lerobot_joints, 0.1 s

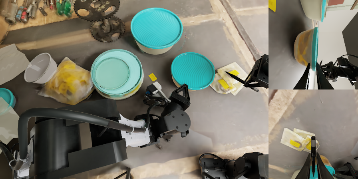R joints -15 96 69 -63 -3 102, 284 -380 92, 0 6 -100, -89 45 2, 12. L joints -73 134 63 57 -44 -98, 264 -163 67, 87 -46 -16, 13 -10 99, 14. Camera 56 -3 551, 38 4 -93, 5 -100 -2
{"right_j1.pos": -15.5, "right_j2.pos": 96.2, "right_j3.pos": 68.5, "right_j4.pos": -63.2, "right_j5.pos": -2.6, "right_j6.pos": 101.7, "right_grip.pos": 13, "left_j1.pos": -73.1, "left_j2.pos": 133.5, "left_j3.pos": 62.6, "left_j4.pos": 56.6, "left_j5.pos": -44.1, "left_j6.pos": -98.3, "left_grip.pos": 15}

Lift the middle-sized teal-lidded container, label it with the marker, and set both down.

{"right_j1.pos": -15.5, "right_j2.pos": 96.2, "right_j3.pos": 68.5, "right_j4.pos": -63.2, "right_j5.pos": -2.6, "right_j6.pos": 101.7, "right_grip.pos": 0, "left_j1.pos": -72.9, "left_j2.pos": 133.7, "left_j3.pos": 63.0, "left_j4.pos": 56.7, "left_j5.pos": -44.4, "left_j6.pos": -98.5, "left_grip.pos": 5}
